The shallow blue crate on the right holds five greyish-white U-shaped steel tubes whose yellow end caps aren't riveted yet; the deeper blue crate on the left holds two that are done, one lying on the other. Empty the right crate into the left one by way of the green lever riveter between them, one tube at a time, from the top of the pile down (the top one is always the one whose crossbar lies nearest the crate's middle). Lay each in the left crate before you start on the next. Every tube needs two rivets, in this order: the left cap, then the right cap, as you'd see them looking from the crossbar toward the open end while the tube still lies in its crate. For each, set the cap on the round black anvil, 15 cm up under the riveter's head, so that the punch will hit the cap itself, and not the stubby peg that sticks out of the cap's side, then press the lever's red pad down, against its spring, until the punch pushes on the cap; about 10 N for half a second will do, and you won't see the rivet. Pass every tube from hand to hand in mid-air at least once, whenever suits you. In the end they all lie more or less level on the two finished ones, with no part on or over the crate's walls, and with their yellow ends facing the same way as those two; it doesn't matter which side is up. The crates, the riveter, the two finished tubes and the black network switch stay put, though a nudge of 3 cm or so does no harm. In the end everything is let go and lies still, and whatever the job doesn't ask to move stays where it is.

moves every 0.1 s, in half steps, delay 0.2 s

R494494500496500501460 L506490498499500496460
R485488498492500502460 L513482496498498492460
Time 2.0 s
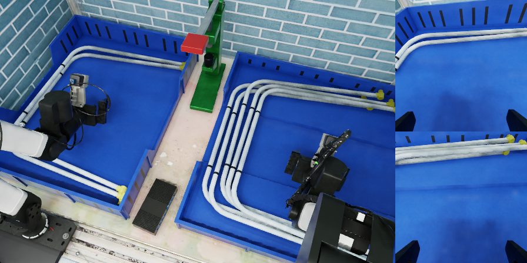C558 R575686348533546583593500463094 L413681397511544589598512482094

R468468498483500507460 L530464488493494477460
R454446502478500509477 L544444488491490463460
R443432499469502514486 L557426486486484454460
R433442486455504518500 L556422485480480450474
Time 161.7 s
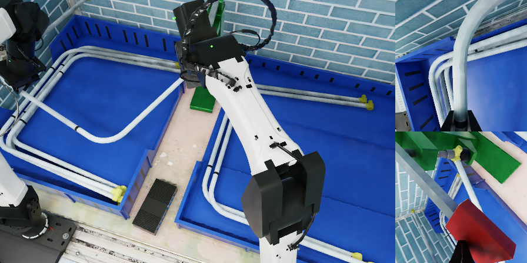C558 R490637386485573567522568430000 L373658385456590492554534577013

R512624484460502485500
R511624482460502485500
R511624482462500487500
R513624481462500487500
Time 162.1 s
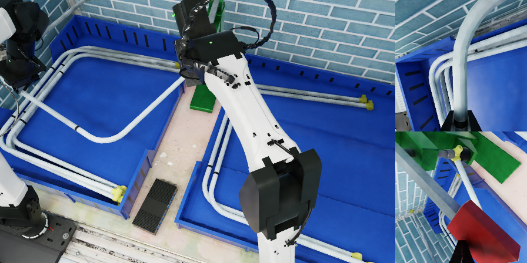C558 R489637387485574566522567429000 L373658385456590492554534577013

R513624481462500487500
R513624481462500487500
R513622481462500487500
R513624481462500485500
R512612479467500487500
R514602477471502488500
R515572474482502491500
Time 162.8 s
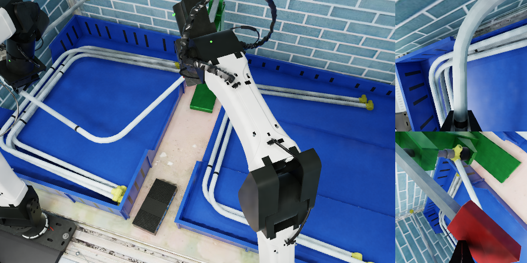C558 R489637387485574565522567429000 L373658385456590492554534577013

R516544470493502492500
R515514468502502493500
R517484467509502495500
R518464469513502496500
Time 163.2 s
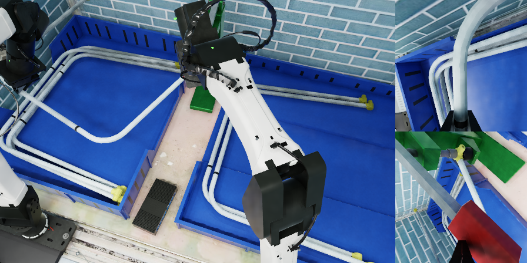C558 R490637387484571569520570432000 L373658385456590492554534577013

R515436474522502497500
R509404482534502500500
R505380490541502504500
R501360483547500504500 L500490500
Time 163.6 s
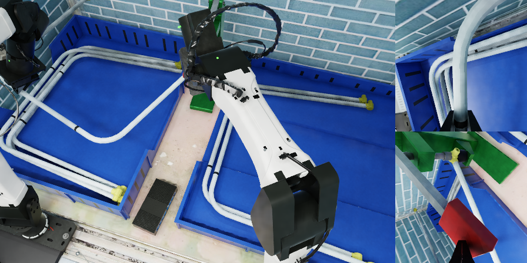C558 R492636382485570570520571433000 L373658385456589492554534577013

R498356473550498505500 L500478500
R496376474543498503500 L500476500
R497388457533490498500 L501488496
R498398442525482494500 L501502489503496497490
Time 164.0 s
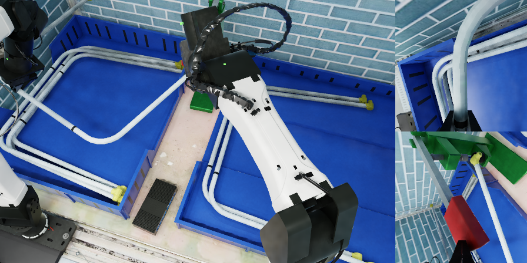C558 R492625380484560579518580443000 L372655384455589491555535576013

R506424427515470487500 L496508493506504492490
R512440417507462483500 L491510497507512489490
R516460417502456479536 L484514516509522489490
R522478422497454478536 L484518535511530488490
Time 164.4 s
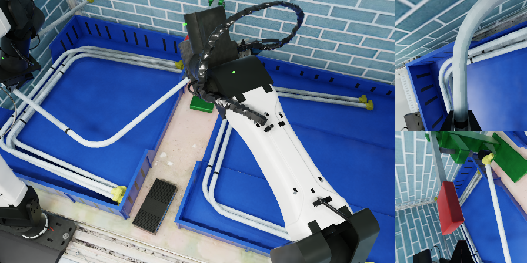C558 R493618372479558579526581447000 L371653382453588491557538573013

R526502429492454475523 L486524555509540489490
R526518431488454474500 L486526567509546489490
R524528436486456475500 L490528581510550491490
R523530440486456475500 L495528590511552488490
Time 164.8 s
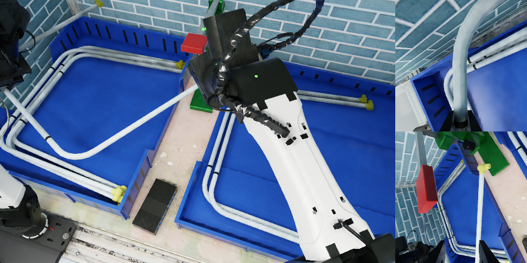C558 R498622361473569567545571446036 L366654384454589498568538563013

R513510456495466483500 L505526576511540488490
R513516462493468483500 L509530581508540487490
R514528466490468482500 L509534589508542487490
R513524475493474485500 L511536582508536487490
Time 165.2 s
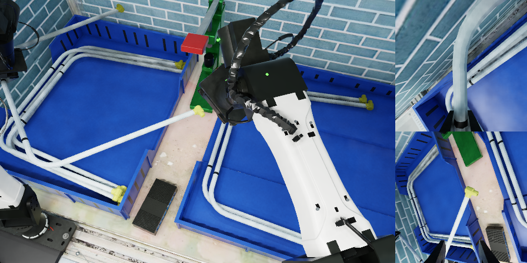C558 R503631353472581552562556445036 L362654391454588508581538545013

R514538477488474483500 L513538594508538487490
R514548479486472481500 L517532606510540486490
R512538484489476485500 L519528599512536486490
R514546483488474483500 L521528607512538486490
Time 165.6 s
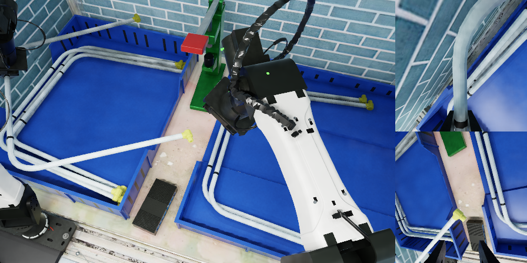C558 R506639348475589539572544447036 L362657399457589514588538528013

R514550483488472481500 L525528607512540484490
R513540488490476482500 L525524599512534486490
R515550489488476481500 L530528602512536484490
R517556488488474476500 L533530605512538484490
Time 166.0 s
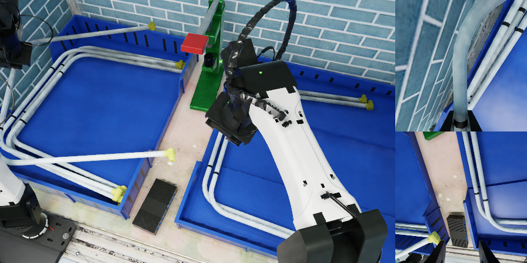C558 R508649344479595524581531450036 L362660409461590521592537510013

R516542491492478482500 L532526595512530484490
R514548491491478480500 L534530596511532482490
R511554494491476480500 L541532596509534482490
R508540498495480485500 L537528583511526482490
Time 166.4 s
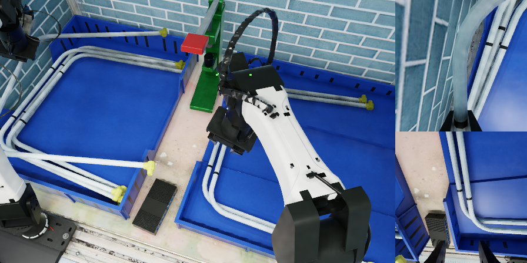C558 R511659340486598511588517455036 L364662419467591526593536494013

R502548499495480485500 L540532582510526484490
R499550503498480486500 L544532580510528484490
R495562504498482486500 L547530590512528486490
R492568509498484488500 L548534586512528486490
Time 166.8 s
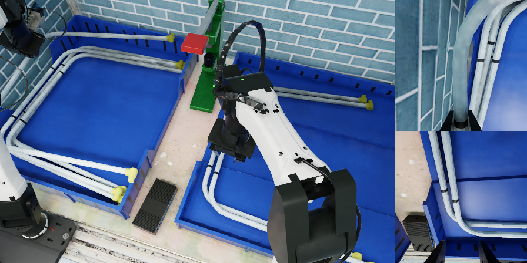C558 R513669338493600501592507461036 L366665427472591529592534482013

R492544515504488492500 L544528566510520486490
R490534520509490495500 L542524560512516486490
R488528523511492496500 L539518557512514486490
R488528521510492497500 L536516556514512485490
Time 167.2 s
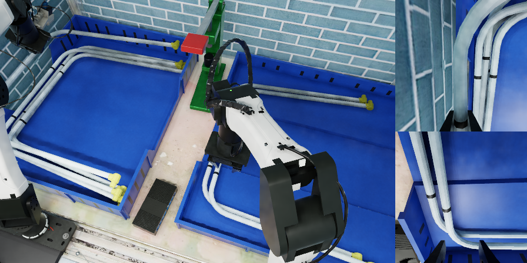C558 R513680336499600494594499465036 L368668434475591532589534472013

R488528521508494498500 L534518548512508486490
R488522523510494499500 L533520540512506486490
R488518523510496499500 L533518538512504486490
R488514521510496499500 L530516537512502486490
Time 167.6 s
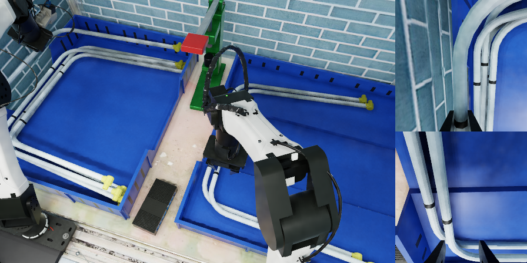C558 R512685337500600494594498467036 L369668437476591534588535468013

R490506520510496499500 L530518535510502486490
R491506518510496499500 L530518535510502484490
R491506518508496500500 L527518531508502487490
R491508518508496500500 L520510525509500489490
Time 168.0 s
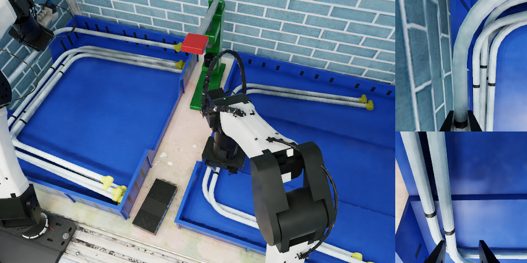C558 R511688338500600495594499467036 L370668438478591535588534467013

R491506518508496498500 L509498516508498493490
R492504515508496500500 L503490510507498496490
R492500515508496500500 L499492503
R493496513508496500500 L497494499
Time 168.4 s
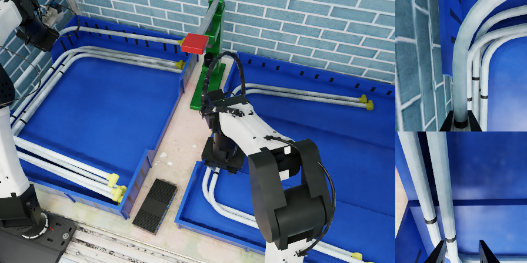C558 R511690339500600495594499467036 L373671441483591538590531468013

R493494513508496498500 L497494497
R493494511508496498500 L497494497
R493494511506496498500 L497494497
R495494510506496500500 L497494497
